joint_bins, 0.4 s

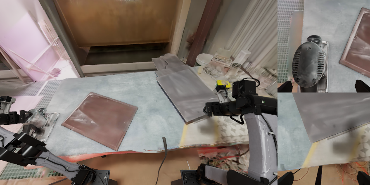R joints -14 76 98 -84 -6 -13, 272 -369 303, 48 -1 -88, -1 -100 1, 92. L joints 68 125 141 -83 37 55, 275 719 261, 67 6 -74, 7 -100 -1, 91. Camera -54 19 825, 66 2 -75, 1 -100 -2

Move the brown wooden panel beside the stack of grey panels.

128 128 128 128 128 128 255 112 91 62 159 138 122 255
